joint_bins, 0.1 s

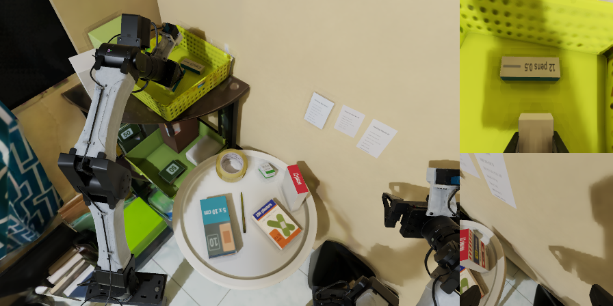R joints -42 38 64 -68 -35 -27, 188 -347 394, 83 2 -55, 2 -100 0, 95. L joints -4 122 140 -66 17 14, 527 220 398, 62 -34 -70, -45 -89 4, 27. Camera -83 31 960, 53 3 -84, 7 -100 1

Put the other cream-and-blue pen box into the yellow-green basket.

128 128 128 128 128 128 255 128 128 125 129 128 128 55
